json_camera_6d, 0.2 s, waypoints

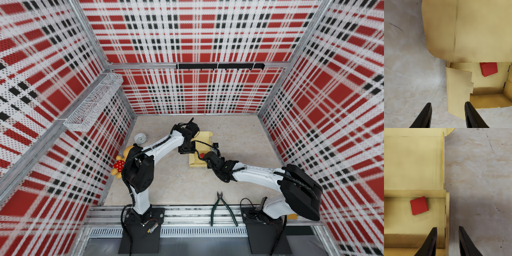R 135 191 779, -3 -10 99, 100 -2 3, 30. L -23 153 779, 9 53 84, 100 -7 -6, 43. Camera 799, -1 -64 -77
{"right": {"position": [0.135, 0.191, 0.779], "rotation": [-0.022, -0.995, -0.100, 0.999, -0.024, 0.026], "gripper": 0.030}, "left": {"position": [-0.023, 0.153, 0.779], "rotation": [-0.025, -0.846, 0.533, 0.996, -0.070, -0.063], "gripper": 0.043}}

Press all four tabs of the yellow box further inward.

{"right": {"position": [0.135, 0.188, 0.784], "rotation": [-0.017, -0.991, -0.135, 1.000, -0.016, -0.005], "gripper": 0.030}, "left": {"position": [-0.026, 0.159, 0.777], "rotation": [-0.022, -0.837, 0.546, 0.998, -0.055, -0.043], "gripper": 0.044}}
